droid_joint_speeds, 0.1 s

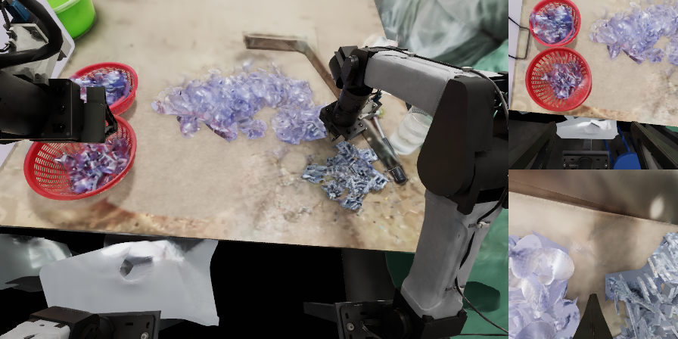R joints 6 129 101 -61 4 68, 433 -244 18, 3 -6 -100, -88 -48 1, 0. L joints -11 76 90 -78 -6 -10, 285 240 273, 45 1 -89, 0 -100 -1, 92. Camera 58 4 558, 46 -4 -89, -4 -100 3

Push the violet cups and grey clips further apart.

[-0.05, -0.09, -0.13, 0.10, -0.01, -0.68, 1.00, 0.00, 0.00, 0.00, 0.00, 0.00, 0.00, 0.00]
